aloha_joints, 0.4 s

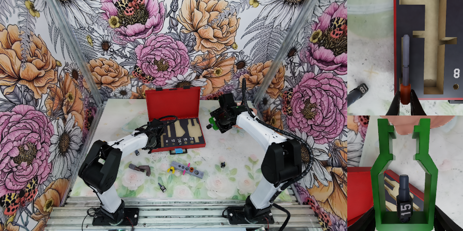R joints 15 101 85 -45 3 74, 424 -199 167, 48 8 -87, -75 -48 -46, 76. L joints -27 99 62 -34 -12 -32, 344 162 63, 38 3 -92, 9 -100 0, 13. Camera -137 54 881, 65 -1 -76, -1 -100 1
[-0.480, 1.727, 1.080, -0.594, -0.207, -0.554, 0.14, 0.269, 1.757, 1.488, -0.792, 0.044, 1.290, 0.83]

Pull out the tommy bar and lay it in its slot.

[-0.480, 1.745, 1.082, -0.593, -0.210, -0.563, 0.00, 0.269, 1.757, 1.488, -0.792, 0.045, 1.290, 0.38]
